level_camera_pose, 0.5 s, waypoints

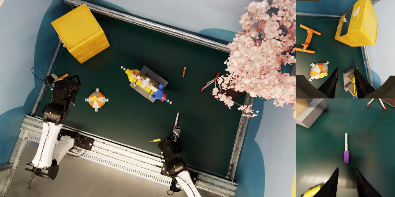R 144 1355 -26, 17 74 65, 97 -2 -23, 38. L -353 1161 243, 6 69 72, 49 -65 58, 39. Camera 1404, 0 99 13, 100 0 0
R536839244517574565597498477038 L412790311506569572549435558039

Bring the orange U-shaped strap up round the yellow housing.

L392815297493570571487429569039
